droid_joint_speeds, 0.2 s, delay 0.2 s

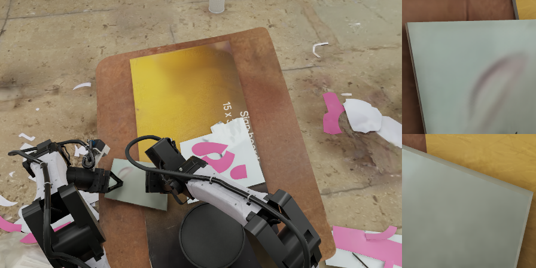R joints 40 125 95 -30 -4 39, 400 170 235, 34 39 -86, 11 -92 -37, 59. L joints 29 137 108 -69 38 48, 426 311 205, 21 -58 -79, -34 -80 50, 56. Camera 21 76 1038, 56 -4 -83, -8 -100 0

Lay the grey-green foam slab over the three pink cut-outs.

[0.00, -0.15, 0.17, -0.14, -0.16, -0.04, 0.36, -0.07, -0.32, 0.04, -0.12, 0.11, -0.05, 0.40]
